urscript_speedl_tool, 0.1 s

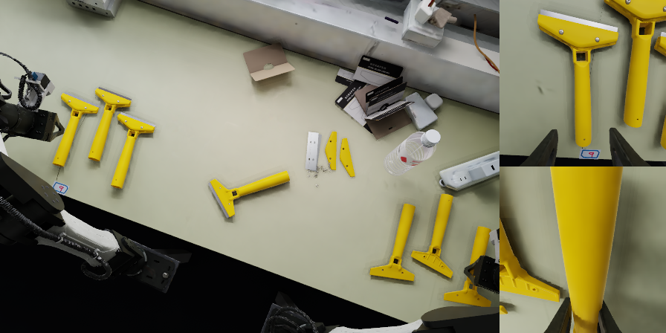R 535 894 -56, -10 99 6, 93 12 -34, 23. L -489 837 289, 9 98 16, 98 -5 -21, 50. Camera 932, 0 97 22, 100 0 0

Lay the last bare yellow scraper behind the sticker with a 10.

speedl(in_tool([-0.002, -0.001, -0.004, 0.00, 0.00, 0.00]), a=5) # right
rq_move(255) # right
speedl(in_tool([0.000, 0.000, 0.000, 0.00, 0.00, 0.00]), a=5) # left
rq_move(120) # left
